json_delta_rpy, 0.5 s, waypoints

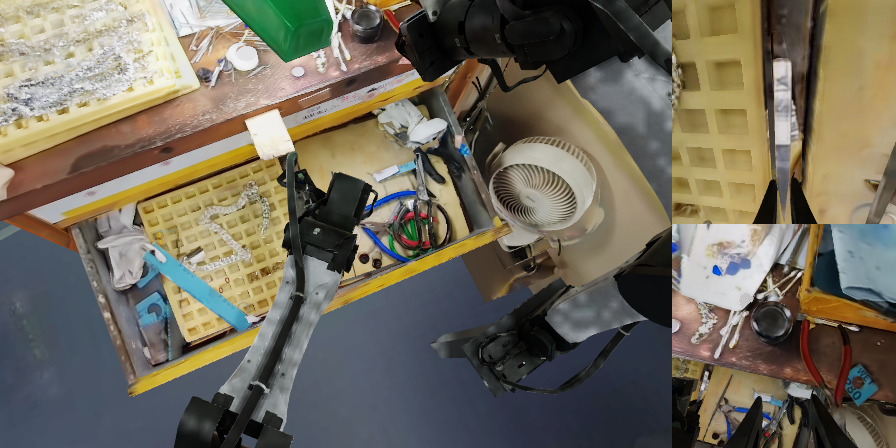R 417 -282 327, 65 -5 -76, 4 -99 10, 33. L 348 -82 27, 38 -6 -92, -20 -98 -2, 8. Camera 158 6 756, 25 -17 -95, -54 -84 1

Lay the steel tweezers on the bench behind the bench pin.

{"right": {"position": {"x": -0.2, "y": -0.1, "z": 0.1}, "grip": 0.38}, "left": {"position": {"x": -1.0, "y": -3.0, "z": 25.5}, "rotation": {"roll": -2.2, "pitch": -1.6, "yaw": -0.3}, "grip": 0.00}}
